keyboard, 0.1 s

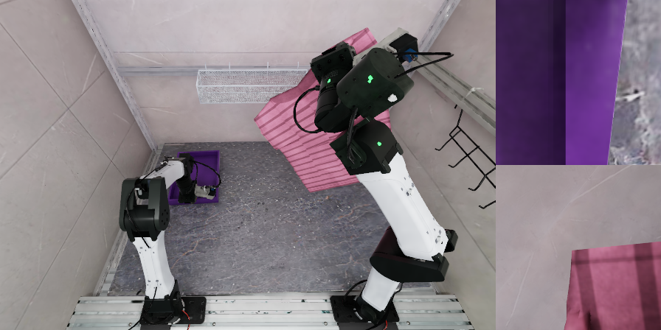R 189 163 440, 27 -22 94, 62 78 0, 11. L -247 783 441, 0 100 -2, 7 -2 -100, 8. Camera 801, 0 77 64, 100 0 0

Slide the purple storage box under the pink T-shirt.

R> x11 L> x8
